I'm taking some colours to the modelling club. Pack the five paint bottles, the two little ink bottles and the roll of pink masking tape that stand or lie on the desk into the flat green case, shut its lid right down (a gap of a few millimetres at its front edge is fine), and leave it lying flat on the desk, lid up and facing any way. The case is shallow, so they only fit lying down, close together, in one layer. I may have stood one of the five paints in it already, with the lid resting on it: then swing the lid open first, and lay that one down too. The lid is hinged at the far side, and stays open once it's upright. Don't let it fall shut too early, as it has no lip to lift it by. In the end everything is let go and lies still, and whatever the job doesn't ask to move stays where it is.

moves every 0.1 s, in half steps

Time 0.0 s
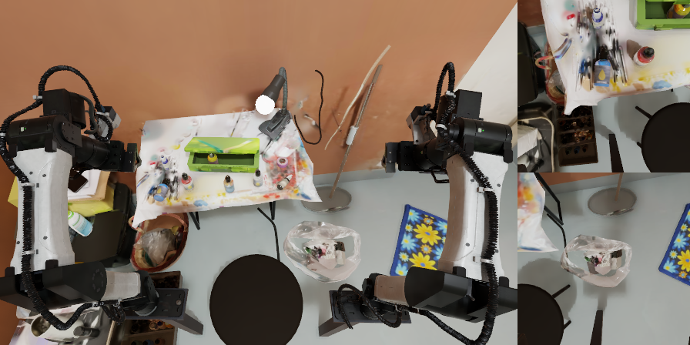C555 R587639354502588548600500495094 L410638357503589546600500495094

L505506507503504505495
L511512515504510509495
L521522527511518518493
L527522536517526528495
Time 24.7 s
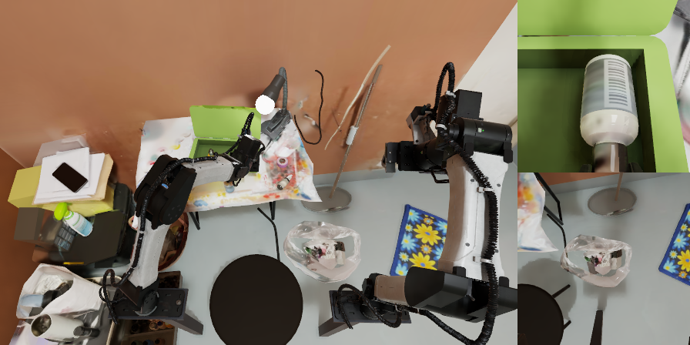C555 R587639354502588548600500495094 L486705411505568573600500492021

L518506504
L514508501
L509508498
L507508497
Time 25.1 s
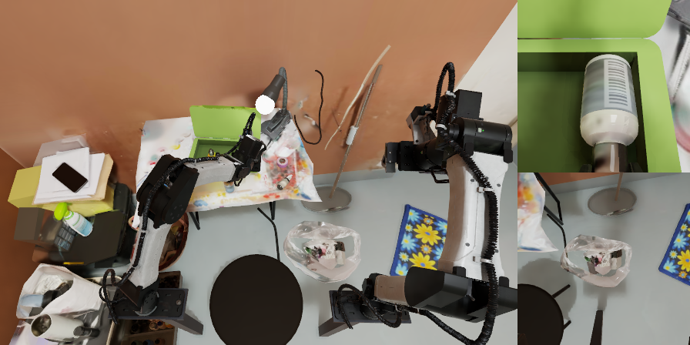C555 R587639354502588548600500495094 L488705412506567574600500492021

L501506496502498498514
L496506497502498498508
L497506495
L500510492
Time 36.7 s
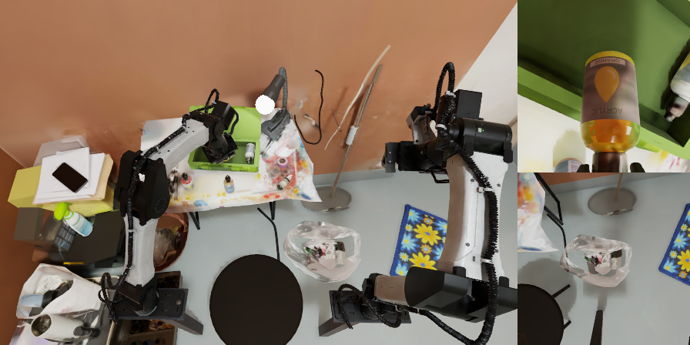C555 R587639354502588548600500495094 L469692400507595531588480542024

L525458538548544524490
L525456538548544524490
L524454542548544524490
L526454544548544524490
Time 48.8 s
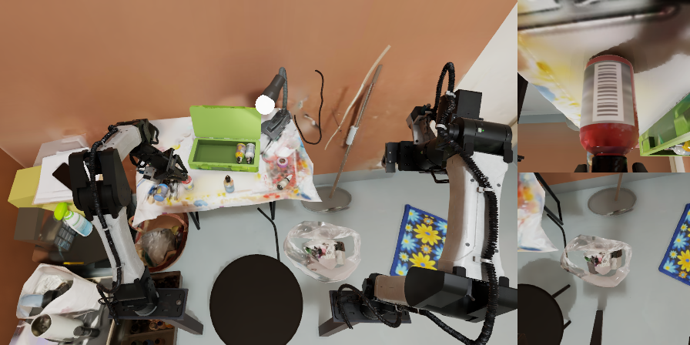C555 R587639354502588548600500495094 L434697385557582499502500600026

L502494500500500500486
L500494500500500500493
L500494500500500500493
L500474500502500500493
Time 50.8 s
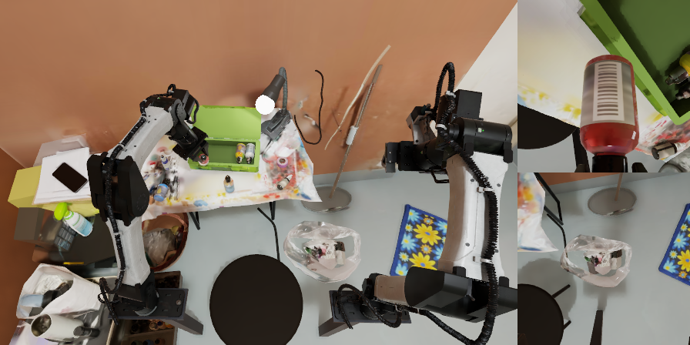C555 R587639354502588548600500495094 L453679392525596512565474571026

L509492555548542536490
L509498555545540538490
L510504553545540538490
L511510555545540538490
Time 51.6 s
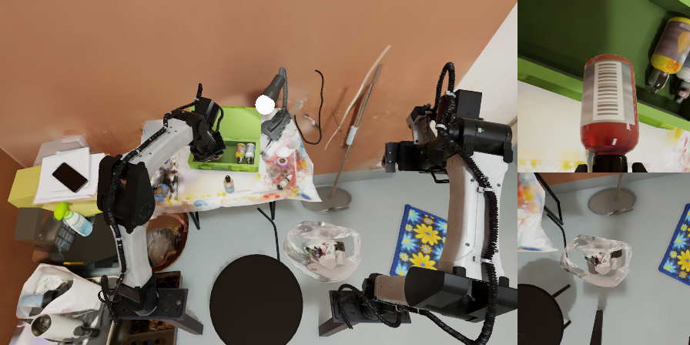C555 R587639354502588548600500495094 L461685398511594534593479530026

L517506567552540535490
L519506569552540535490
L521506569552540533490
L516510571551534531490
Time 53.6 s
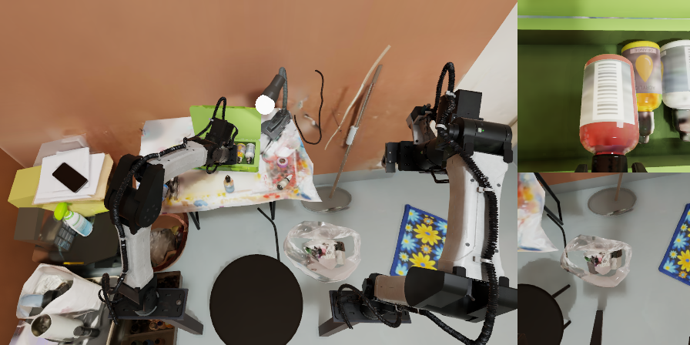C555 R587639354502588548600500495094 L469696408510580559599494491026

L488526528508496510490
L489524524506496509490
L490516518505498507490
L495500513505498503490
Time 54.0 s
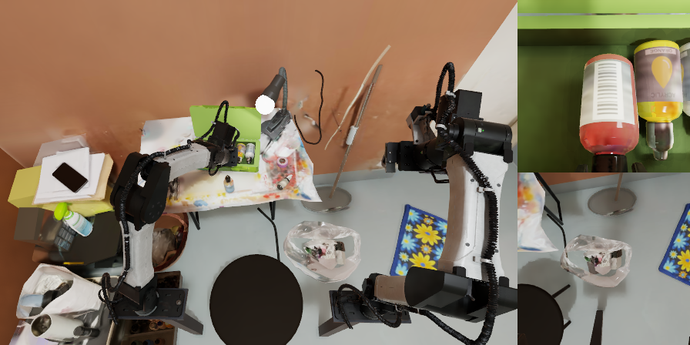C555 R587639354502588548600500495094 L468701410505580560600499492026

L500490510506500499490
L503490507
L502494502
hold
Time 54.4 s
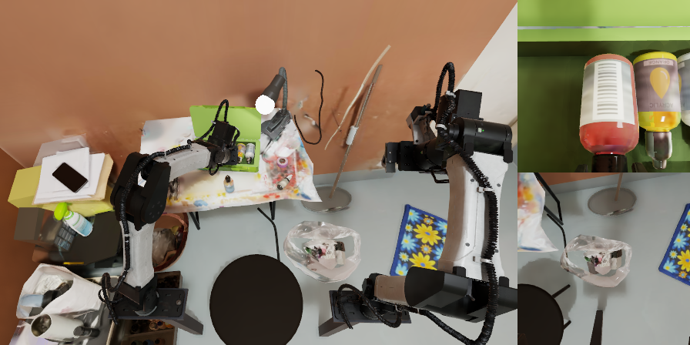C555 R587639354502588548600500495094 L468700411505579562600499492026

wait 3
L501506506
L501514515500498500490
L504520521
L507526526
L513514525
L520498524507498497490
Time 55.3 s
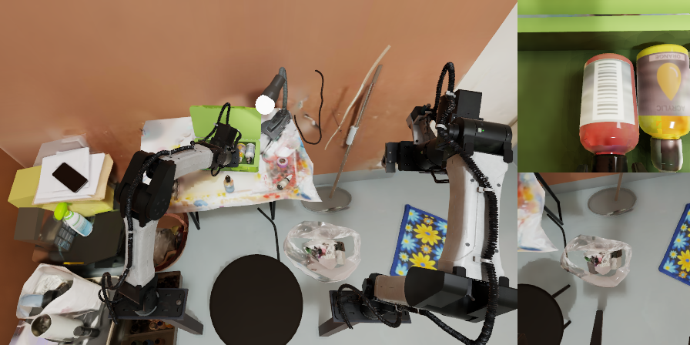C555 R587639354502588548600500495094 L469705412504580560600500492026

L518494520507498497490
L519496516505496497490
L515498515505496497490
L513504515
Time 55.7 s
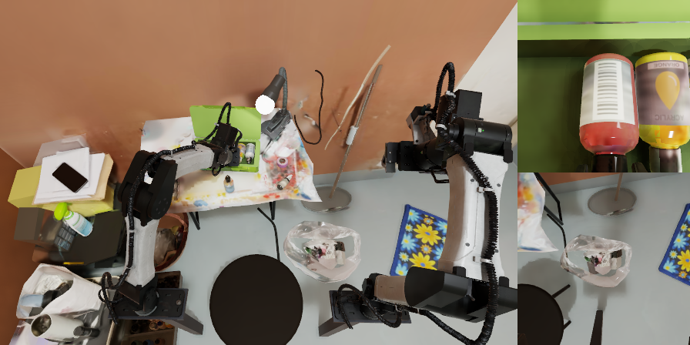C555 R587639354502588548600500495094 L469705413504579561600500493026

L512502513
L510502510
L511502508502498498514
L511502508502498498508
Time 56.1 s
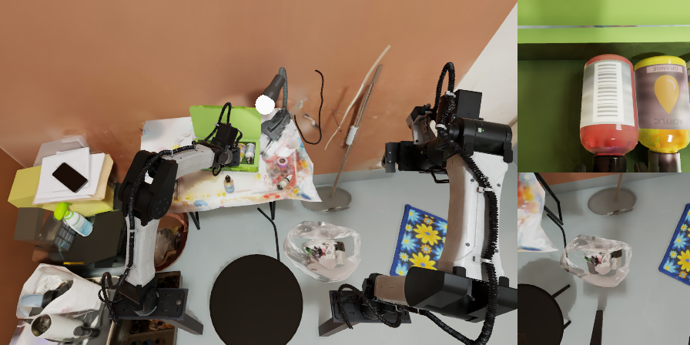C555 R587639354502588548600500495094 L469705414504578562600500493032

L509502508
L509504506
L509504504
L507500504
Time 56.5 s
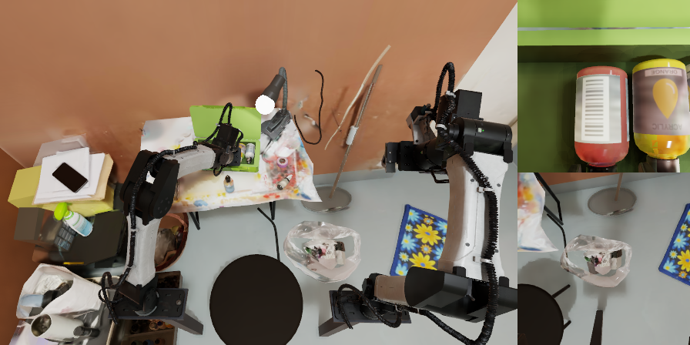C555 R587639354502588548600500495094 L470706414504578562600500493033

L504498501
L502496502
hold
L499478496
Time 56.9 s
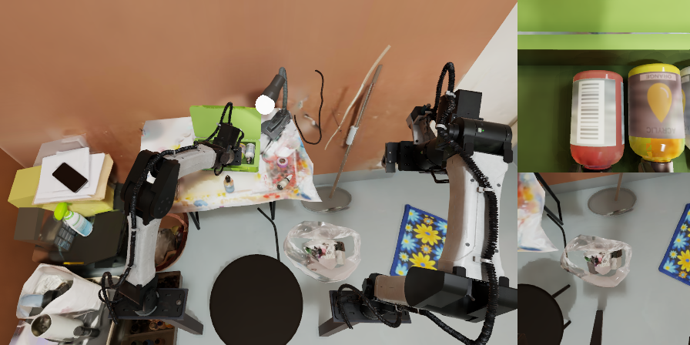C555 R587639354502588548600500495094 L471705415504578563600500494033

L498460489
L495430476495498497500
L493400466489496492500
L488400459482490480500
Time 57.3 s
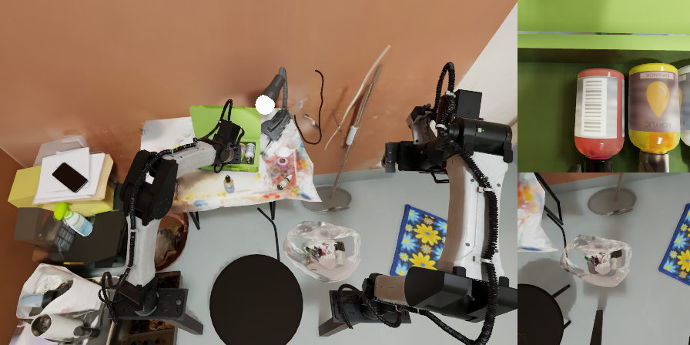C555 R587639354502588548600500495094 L470701414503580560600499496033

L487410454475486471500
L484438450466482465500
L479466443459480463500
L476476438455478462500
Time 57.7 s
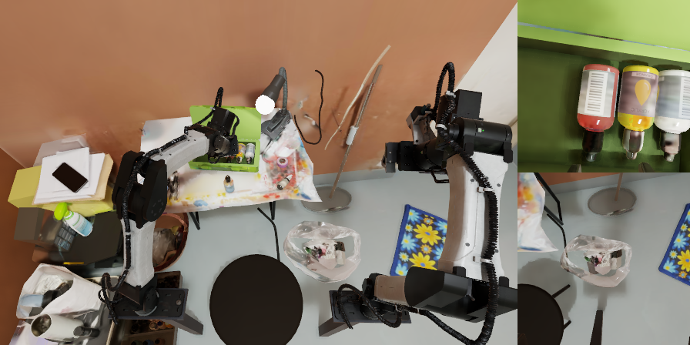C555 R587639354502588548600500495094 L469693411509585552599485507033

L482472437455476460500
L488466436455476458500
L491460435455476458500
L491462433455474460504
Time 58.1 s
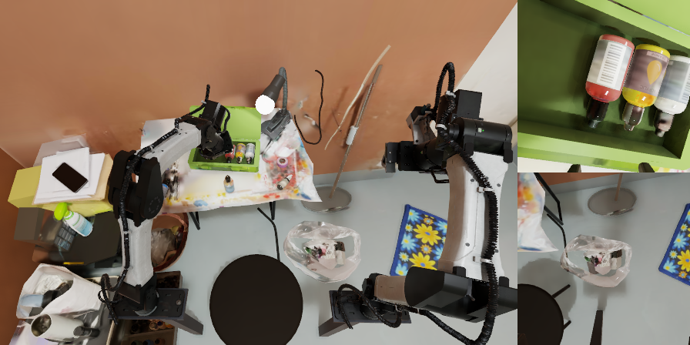C555 R587639354502588548600500495094 L467691407516590541594473522033

L492462431453474462500
L492460429453474462506
L492462429453472462500
L492468427450472463505
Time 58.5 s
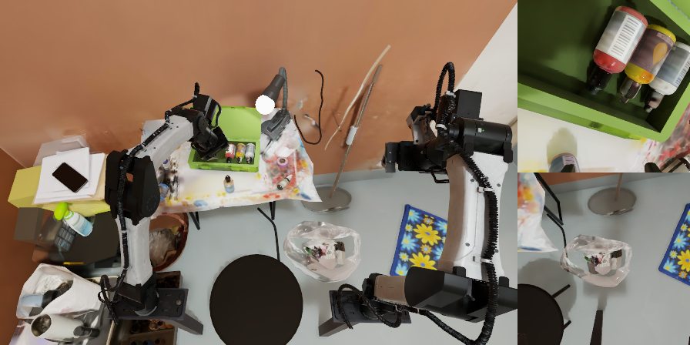C555 R587639354502588548600500495094 L465687402527592527582463543041

L494468427448472465500
L498466430448472465505
L498472430448470465500
L498486428444470464506
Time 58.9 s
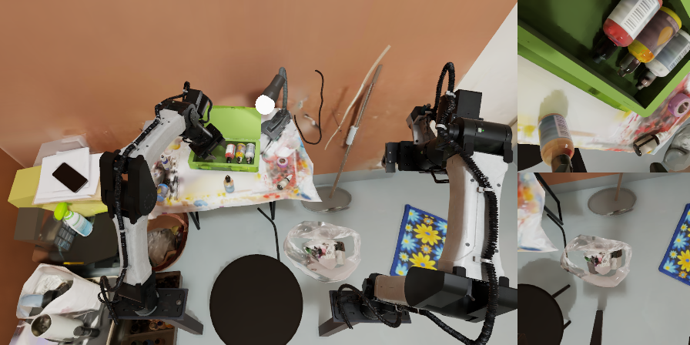C555 R587639354502588548600500495094 L464682398537591518569460561047

L499492426442470466500
L500492431442470466505
L501492435444470466500
L503498437442468466505
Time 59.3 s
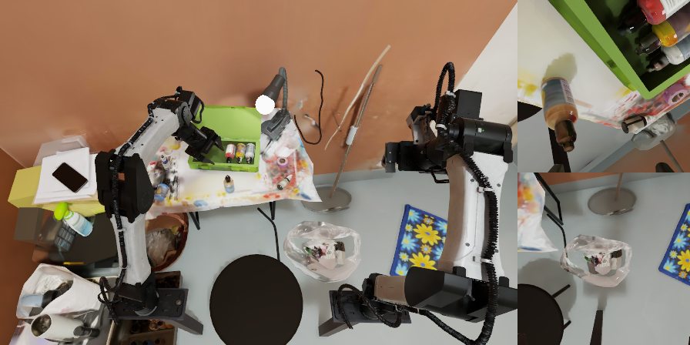C555 R587639354502588548600500495094 L463680393547588507553465577053

L502504439442468466500
L502512439439468467500
L503520435435468467500
L503528435437472469500
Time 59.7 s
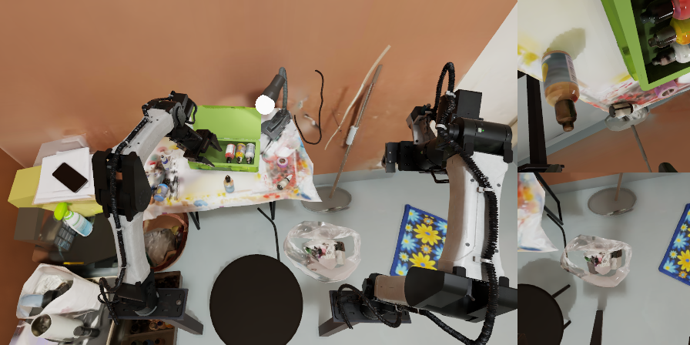C555 R587639354502588548600500495094 L463681391557582501536474590056

L504528440442476472500
L505522444448480475500
L506514448455486479500
L504516452459486480500
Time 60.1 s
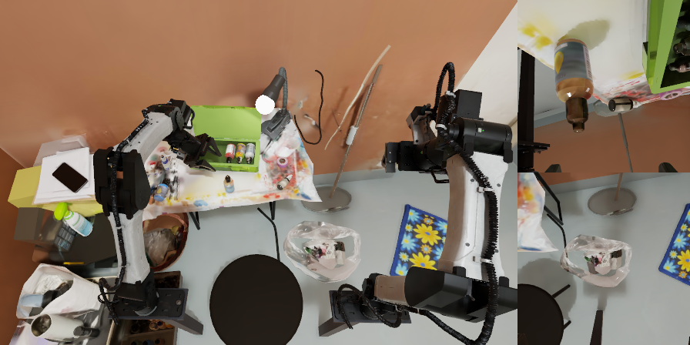C555 R587639354502588548600500495094 L463684389562578496526484595056

L502518451459486480500
L501518453463488482500
L502510460471492484500
L505504464475496485500
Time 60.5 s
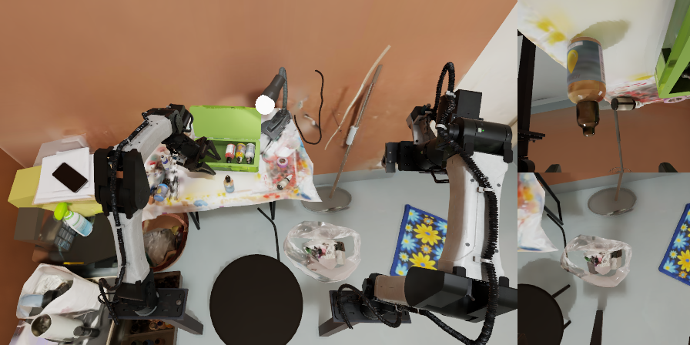C555 R587639354502588548600500495094 L463686387565576493521491597056

L505502466478496485500
L502502468478496487500
L502502468480498488500
L502500470482498490500
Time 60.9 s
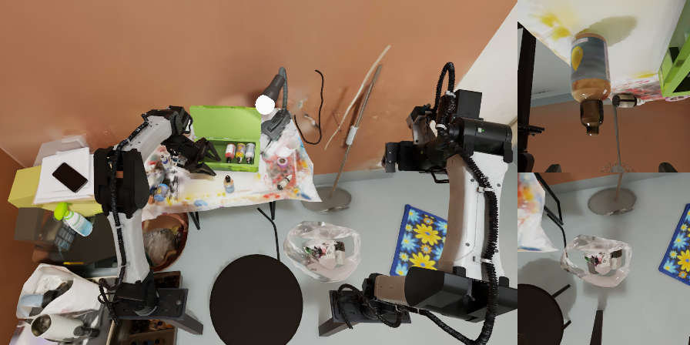C555 R587639354502588548600500495094 L463686386567573491520494598056

L503500474485500493500
L502500480489500496500
L500498488493500496500
L500500492
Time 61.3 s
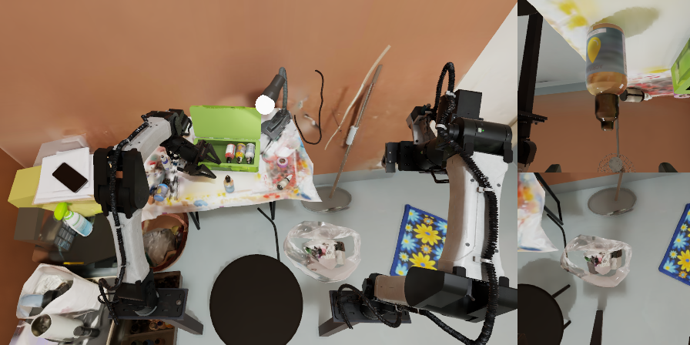C555 R587639354502588548600500495094 L463686384569571488519498598056

L499502496
hold
hold
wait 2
L510512502
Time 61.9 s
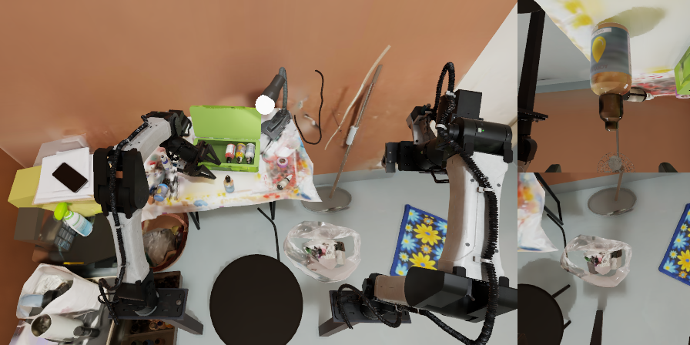C555 R587639354502588548600500495094 L463686383570570487519500598056

L520522500
L533534500
L542540506
L547536510508502500500
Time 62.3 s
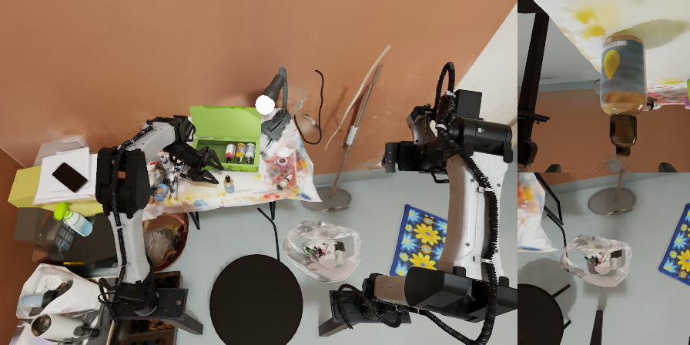C555 R587639354502588548600500495094 L466691380569570484519503598056

L544532513510500500500
L536526515510498500500
L531520517510498500500
L523510519510498500500
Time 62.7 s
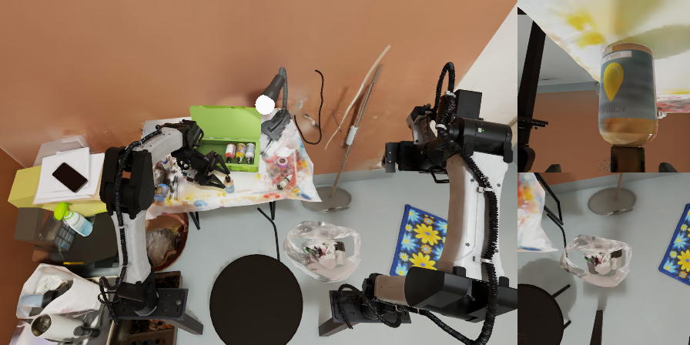C555 R587639354502588548600500495094 L470695380569570484519503598056

L516504520510500500500
L513504517508500500493
L511502515508500500493
L511500515508500500486
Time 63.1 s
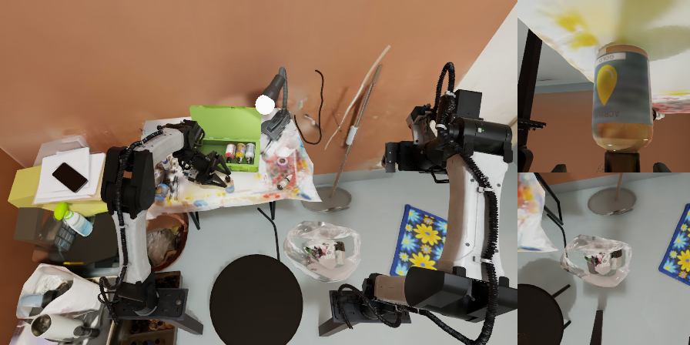C555 R587639354502588548600500495094 L471696380569570485519502598047

L510498512508500500486
L508498510506500499486
L507500507504500501486
L503500505504500501486
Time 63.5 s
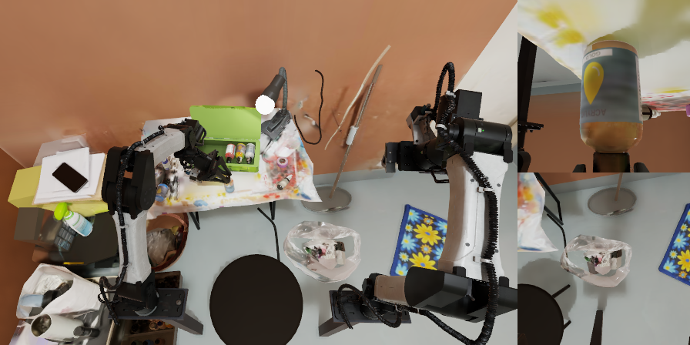C555 R587639354502588548600500495094 L472696382570570487519500598028

L500500502502500500486
L500500502502500500486
L498500500500500502486
L498500500500500502493
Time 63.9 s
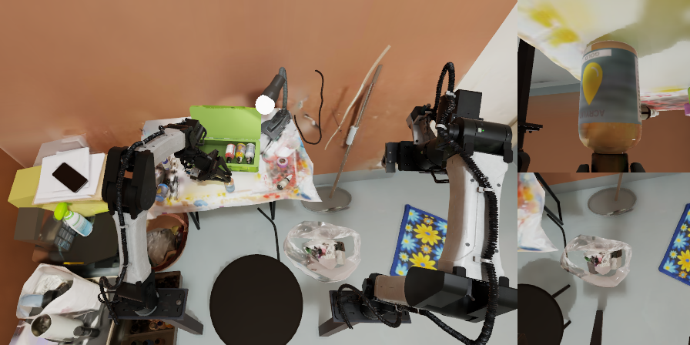C555 R587639354502588548600500495094 L472696382570570487519499598024

L498500498500500502493
L498478500502502502493
L496458499
L493434505511510508490
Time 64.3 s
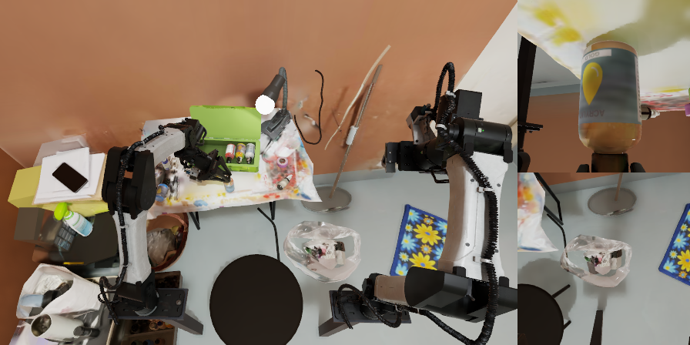C555 R587639354502588548600500495094 L472695382569571487519500598024

L491412513520518514490
L489418516529526520490
L484436511530534524490
L477462503529536528490
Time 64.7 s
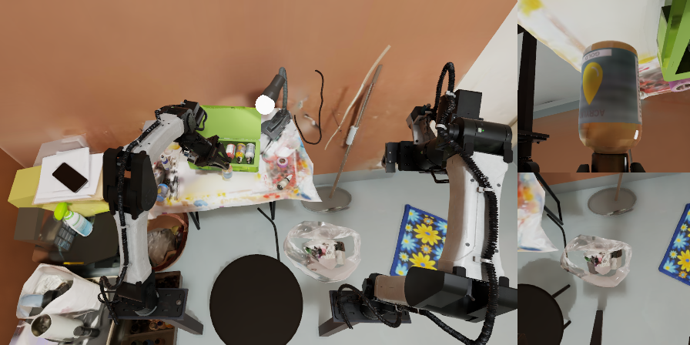C555 R587639354502588548600500495094 L472683387562578492529487595024

L474476505529538530490
L474488507528538532490
L473490513530538533490
L474490515532540533490
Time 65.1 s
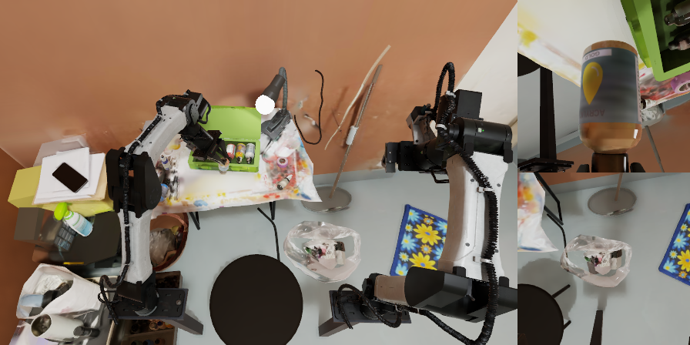C555 R587639354502588548600500495094 L470680390550586495546478586024

L472490519534540533490
L473492521534540533490
L473494523536540534490
L472498527536540534490
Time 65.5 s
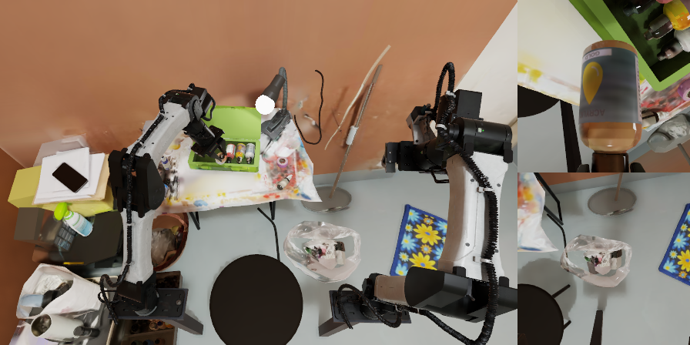C555 R587639354502588548600500495094 L468680392538593501563474573024

L474498529538540532490
L474496538540540533490
L475494542545540531490
L475496544547540532490
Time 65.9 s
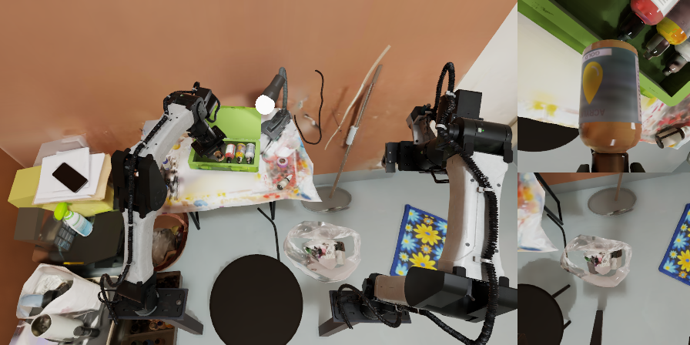C555 R587639354502588548600500495094 L465682394527596506576475559024

L475494544547540530490
L476478548553542529490
L479462555558542526490
L480454559562542527490
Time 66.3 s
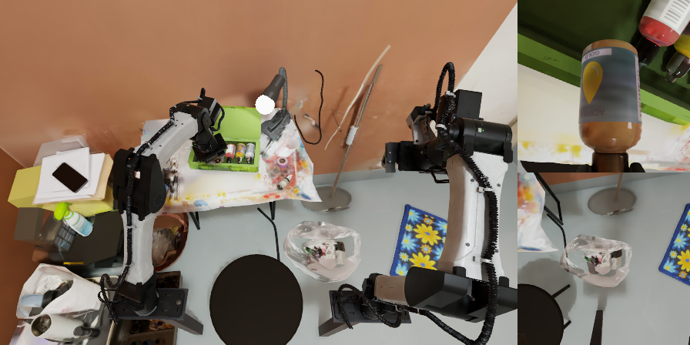C555 R587639354502588548600500495094 L462690396515598515590481538024

L483456562562542527490
L483462564562540527490
L483466566562540527490
L484468568562540527490
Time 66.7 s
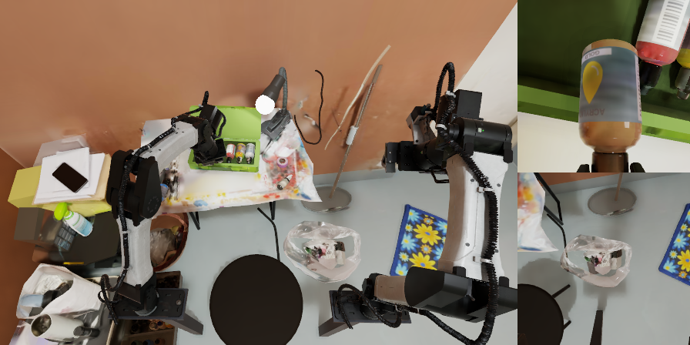C555 R587639354502588548600500495094 L459695399508596528598487517024

L485466573564540527490
L491468576561536523490
L494466572556530517490
L495470566548524516490
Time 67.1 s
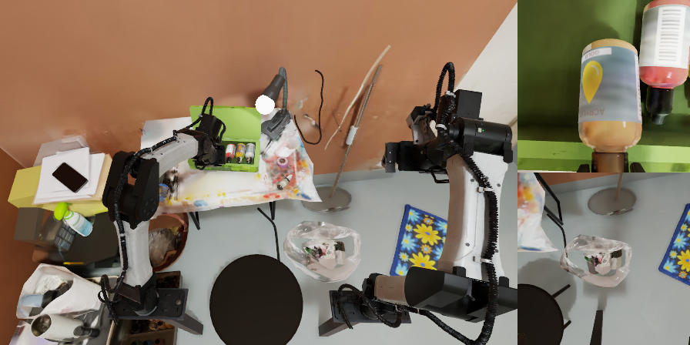C555 R587639354502588548600500495094 L458701404506591542600494499024

L495462556540516512490
L496464548533510509490
L497466544527506506490
L496470540526502503490
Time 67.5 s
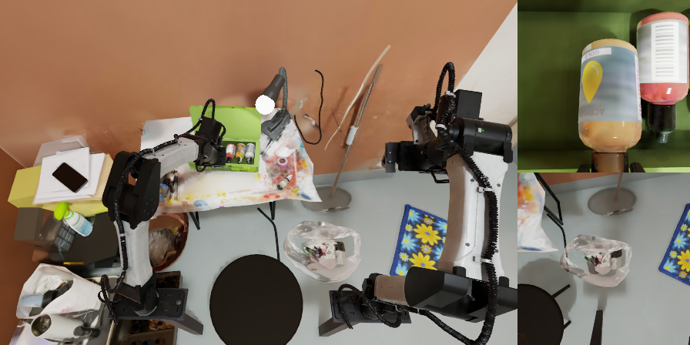C555 R587639354502588548600500495094 L458702406506588548600497494024

L496476538522502502490
L493480533520500504490
L495482536520500504490
L493488535518500504490
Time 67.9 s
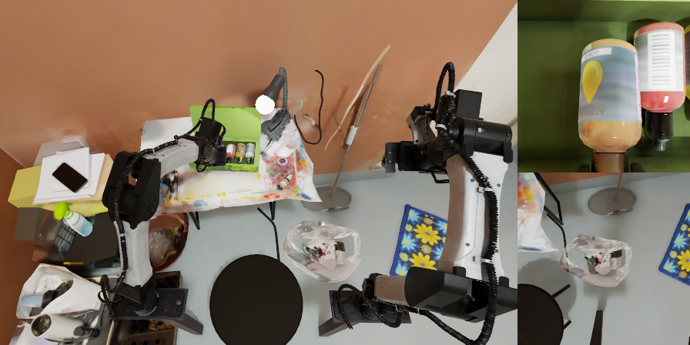C555 R587639354502588548600500495094 L458702408506586550600497493024

L493494533515500505490
L492494531515500505490
L492492529515500505490
L491486527515500505490
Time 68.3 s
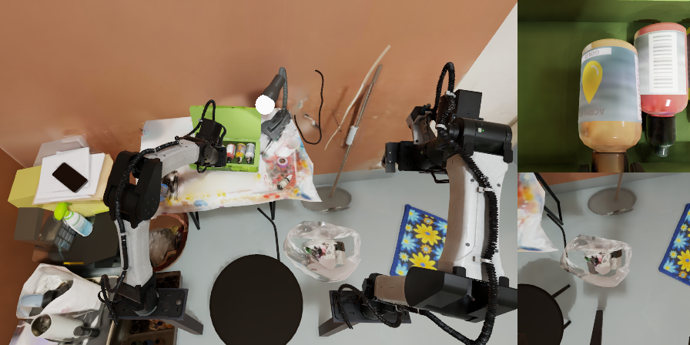C555 R587639354502588548600500495094 L459704408507586551600496493024

L492484529515500505490
L491484527515500505490
L491484527515500505490
L493486523511500504490
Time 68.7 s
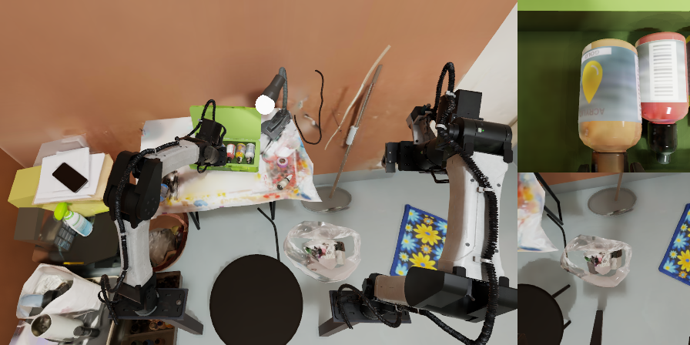C555 R587639354502588548600500495094 L458703410506584553600498492024

L496488518507500504490
L498490512
L500492508
L501494506
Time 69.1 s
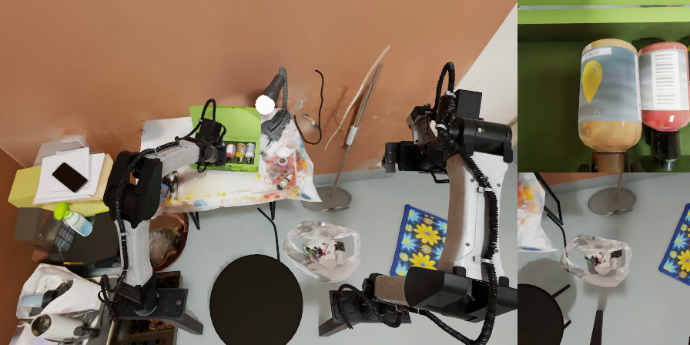C555 R587639354502588548600500495094 L458702411504583555600500492024

L501494506
L503494507
L503494507
L501492504
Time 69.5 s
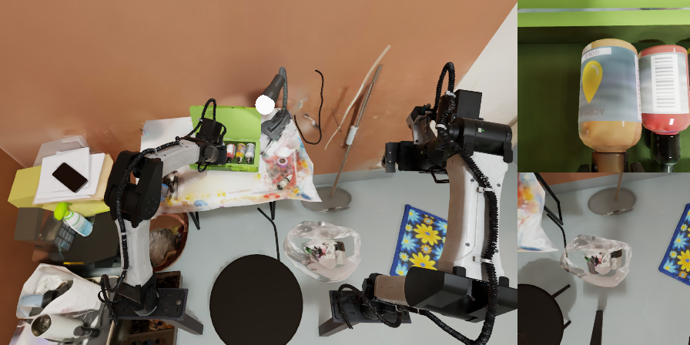C555 R587639354502588548600500495094 L458702411504583555600500492024

L502494502
hold
hold
hold
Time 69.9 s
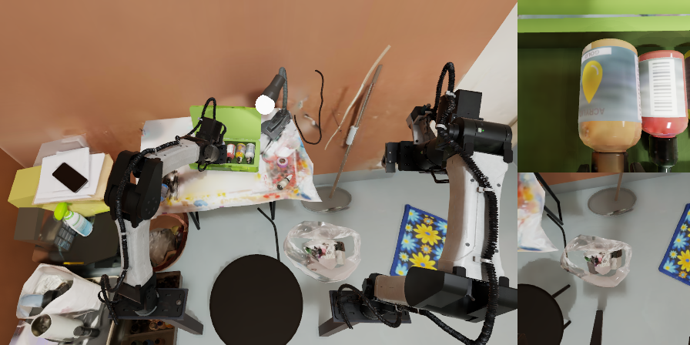C555 R587639354502588548600500495094 L458702412505583556600500492024

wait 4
L501510504
L504522511500498498490
L507528516
L509532518502496498490
L515518515
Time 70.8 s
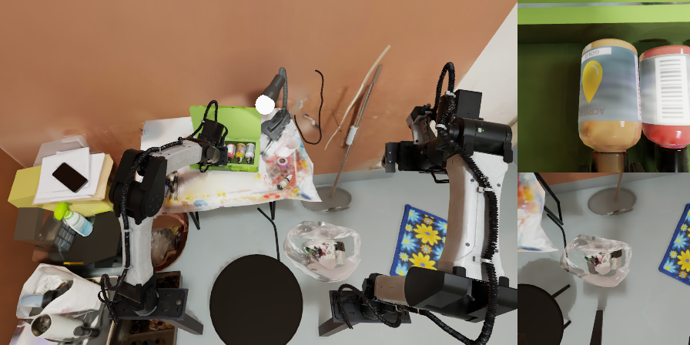C555 R587639354502588548600500495094 L458706412504584554600500492024

L522502515507498497490
L524496511507496497490
L525500507505498497490
L520508504
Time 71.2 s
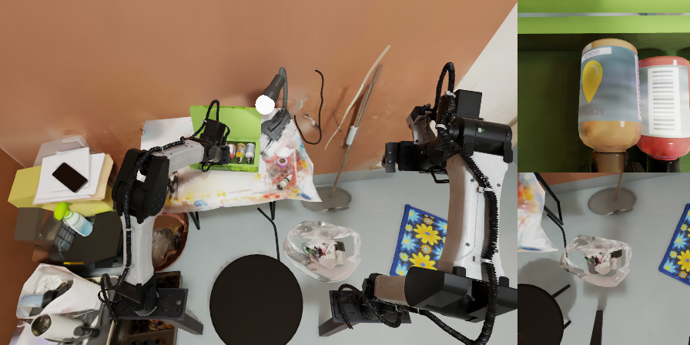C555 R587639354502588548600500495094 L460706414504583555600500493024

L511514504
L507512504
L507510504
L504508503502498498514
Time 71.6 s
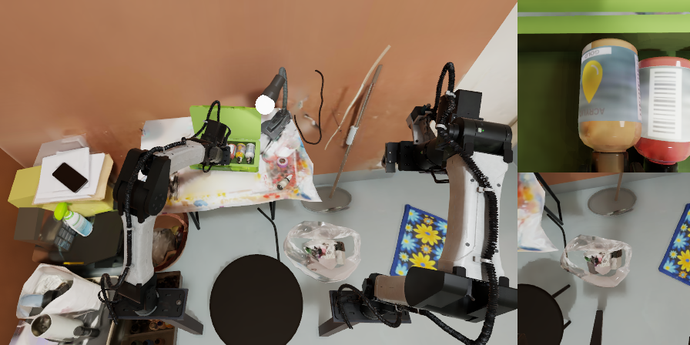C555 R587639354502588548600500495094 L461707414504583556600500493024

L500508502502498498508
L500508502
L500510498
L502492492
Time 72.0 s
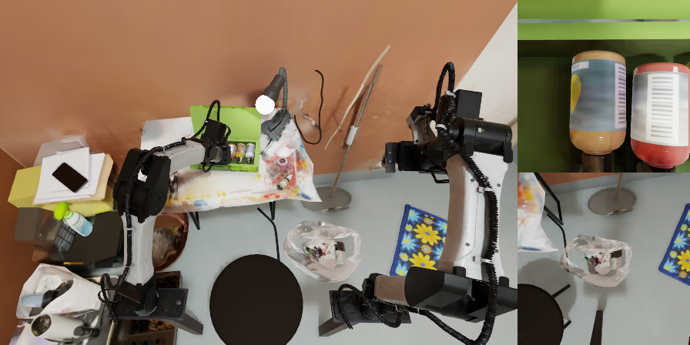C555 R587639354502588548600500495094 L461706415505582557600499493031

L500472488
L507440477
L515408466
L539400459504496501500
L566402456508496500500
